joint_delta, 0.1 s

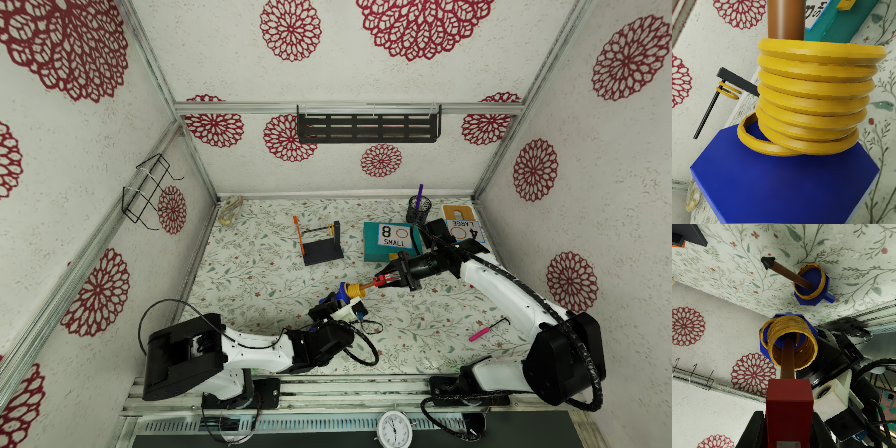R joints 19 80 61 -48 -53 100, 232 -74 212, -3 83 -56, -92 -24 -31, 25. L joints -73 81 25 19 -55 21, 220 56 125, 92 -20 -33, -38 -53 -76, 19. Camera -127 54 885, 64 -1 -77, -1 -100 0

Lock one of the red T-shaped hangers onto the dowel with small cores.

R501504503496486510485 L491506504502477500481
